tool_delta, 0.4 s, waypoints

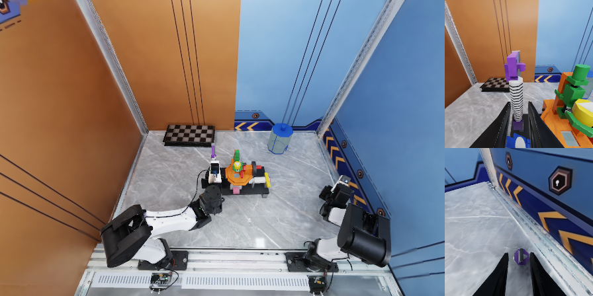R 539 836 425, 50 50 71, 82 1 -58, 33. L -38 653 443, -2 -1 100, 100 5 2, 28. Camera 897, -1 77 64, 100 1 0

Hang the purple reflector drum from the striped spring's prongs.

R504500510501501498501 L506496471501501497501
